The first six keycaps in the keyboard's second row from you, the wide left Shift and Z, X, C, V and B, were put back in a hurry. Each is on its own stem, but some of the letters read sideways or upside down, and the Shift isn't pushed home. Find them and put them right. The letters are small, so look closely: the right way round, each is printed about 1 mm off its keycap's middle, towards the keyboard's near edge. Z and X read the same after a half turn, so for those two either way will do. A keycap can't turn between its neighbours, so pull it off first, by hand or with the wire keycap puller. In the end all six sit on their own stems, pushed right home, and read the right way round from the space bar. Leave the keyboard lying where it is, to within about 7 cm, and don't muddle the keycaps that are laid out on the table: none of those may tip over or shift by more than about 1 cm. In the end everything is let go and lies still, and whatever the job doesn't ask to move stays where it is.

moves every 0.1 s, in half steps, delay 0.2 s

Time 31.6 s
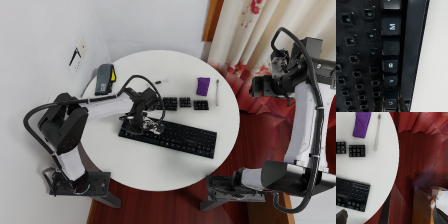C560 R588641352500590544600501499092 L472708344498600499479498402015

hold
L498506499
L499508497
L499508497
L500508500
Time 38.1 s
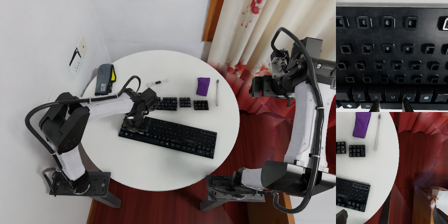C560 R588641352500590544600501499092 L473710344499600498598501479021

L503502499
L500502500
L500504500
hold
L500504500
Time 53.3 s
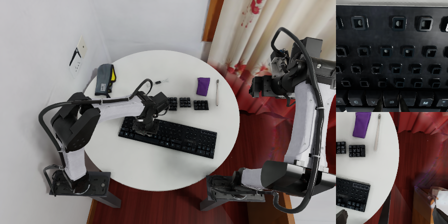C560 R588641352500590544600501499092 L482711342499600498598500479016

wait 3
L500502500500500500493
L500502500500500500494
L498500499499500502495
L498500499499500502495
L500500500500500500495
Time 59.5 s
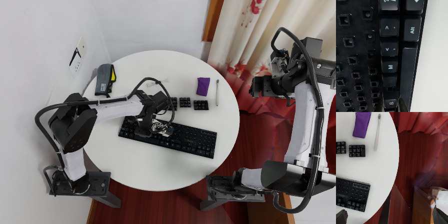C560 R588641352500590544600501499092 L481709341498600498478498402014

L500508500
L498512499
L498516499
L497520497
L499522497
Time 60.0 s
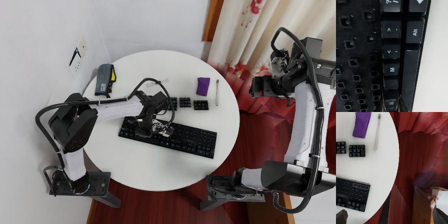C560 R588641352500590544600501499092 L482710342499600499478499402014

L497522497
L498516499
L498512499
L498512499
L498512499
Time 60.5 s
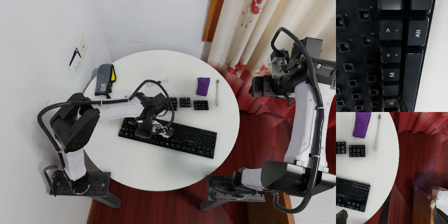C560 R588641352500590544600501499092 L481712342499600499478499402014

L498512499
L498512499
L498512499
L498512499
L498506499499500502514
L498500499499500502508
L502486501501500498500
L506470500503498492500
L509454505507498488500
L514438507511498483500
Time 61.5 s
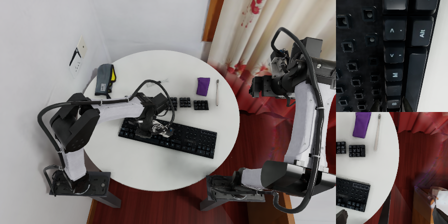C560 R588641352500590544600501499092 L481712342499600501478500402023

L485434512507498488500
L454440511501498496500
L436450511496500501500
L436458517
L448464515498502499500
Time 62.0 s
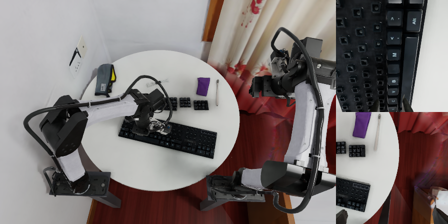C560 R588641352500590544600501499092 L480705343501600503479503402023

L468472507
L472474507499504497500
L474472508
L471472509499502497500
L476472508
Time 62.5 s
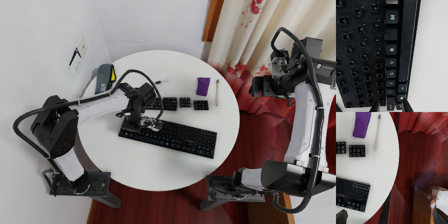C560 R588641352500590544600501499092 L470701344498600500479500402023

L478476507
L481474510
L480472508501500496500
L478474507
L487476508
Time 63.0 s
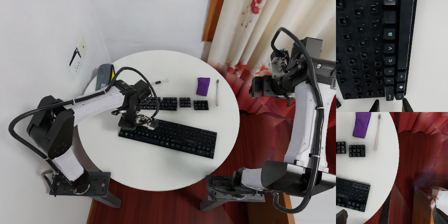C560 R588641352500590544600501499092 L466699345497600499479498402023

L492478510502500494500
L495478507504500495500
L497478508504500495500
L497478508504500495500
L497478508504500495500
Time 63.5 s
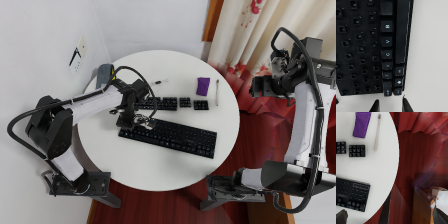C560 R588641352500590544600501499092 L464699345496600497479496402023

L499480508504500495500
L502486507
L504490506
L503494503
hold
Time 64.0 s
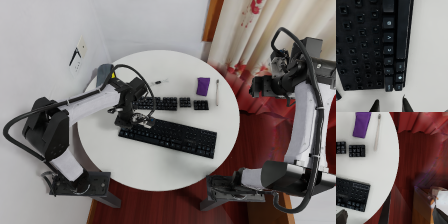C560 R588641352500590544600501499092 L463696346497600499479498402023

hold
hold
L475486504499488497540
L450472509499476497540
L452472510501478498526
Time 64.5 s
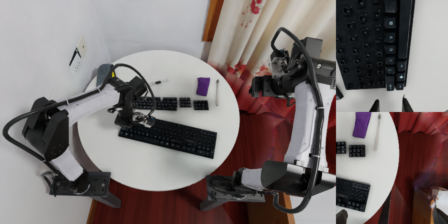C560 R588641352500590544600501499092 L463696346497600499479498402033

L452472510503476499508
L452476508500476500500
L450476509500474500500
L471486509501482498500
L478488507500484500500
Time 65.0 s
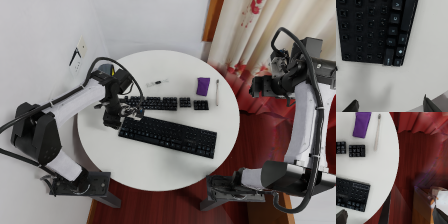C560 R588641352500590544600501499092 L452690347498600498493498400069

L478490503498486499500
L477490504500484500500
L480490503500486500500
L484492503500488500500
L486494503500488500500
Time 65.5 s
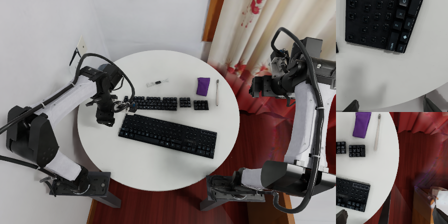C560 R588641352500590544600501499092 L446687349499600498503498400069

L486494503500488500500
L486492503500488500500
L488494504500490500500
L493498502500492500500
L497500501500494500500
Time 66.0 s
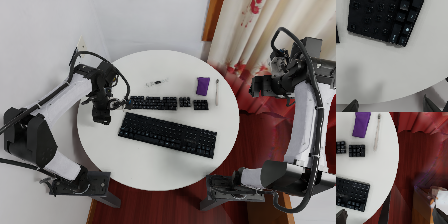C560 R588641352500590544600501499092 L442684349499600498508498400069

hold
hold
hold
hold
hold
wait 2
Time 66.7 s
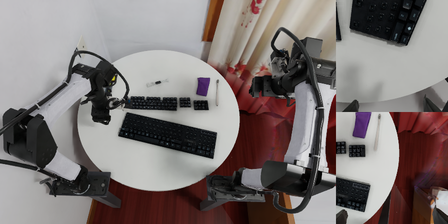C560 R588641352500590544600501499092 L442684350499600499510499401069

hold
hold
hold
hold
hold
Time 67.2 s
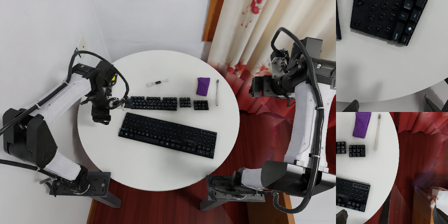C560 R588641352500590544600501499092 L442684350499600499511499401069

done
